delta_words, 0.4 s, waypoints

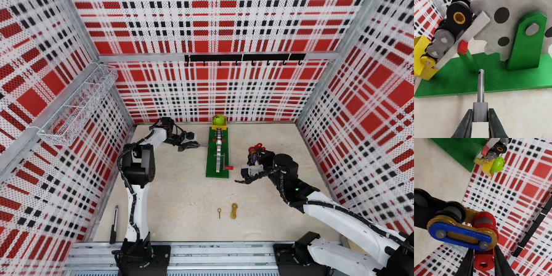R 223 589 403, -18 33 93, -39 -89 24, 22. L -70 706 539, 88 48 8, -6 27 -96, 18. Camera 806, -1 77 64, 100 1 0

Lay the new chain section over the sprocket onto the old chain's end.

R left 4 up 36 away 5 tipaway 6 ccw 1 tipleft 3 close 15 L right 3 up 22 away 2 tipaway 2 close 15
